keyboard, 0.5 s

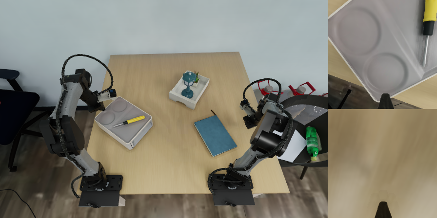R 434 884 491, -7 97 24, 94 -2 35, 0. L -332 758 519, 22 97 13, 37 4 -93, 0. Camera 930, -2 83 56, 100 3 0

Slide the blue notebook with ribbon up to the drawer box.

R> a52 r24 s1
